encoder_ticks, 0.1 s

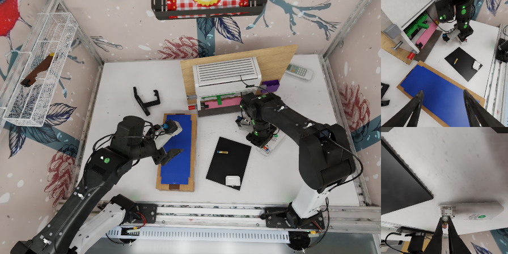R joints 23 111 77 -71 7 -22, 270 -209 40, -20 -21 -96, 72 -69 0, 10. L joints -25 56 48 -37 26 23, 224 116 199, 39 -66 -64, -86 -50 0, 71. Camera 0 5 853, 39 8 -92, 3 -100 -8
2312,3307,2920,1235,2124,1801,10,1760,2686,2599,1624,2346,2314,71

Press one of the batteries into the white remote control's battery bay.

2312,3313,2916,1230,2122,1805,5,1760,2686,2599,1624,2346,2314,72
